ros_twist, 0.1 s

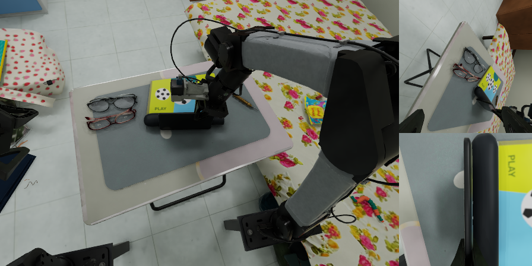R 312 -96 66, -12 44 -89, 98 -10 -18, 8. L 277 274 157, 60 -35 -72, 52 -50 69, 92. Camera 52 -1 569, 38 -16 -91, -19 -98 10

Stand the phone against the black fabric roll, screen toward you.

right_twist: {linear: {x: -0.002, y: -0.001, z: -0.004}, angular: {x: 0.00, y: 0.00, z: 0.00}}
right_gripper: {position: 0.000}
left_twist: {linear: {x: 0.000, y: 0.000, z: 0.000}, angular: {x: 0.00, y: 0.00, z: 0.00}}
left_gripper: {position: 0.092}
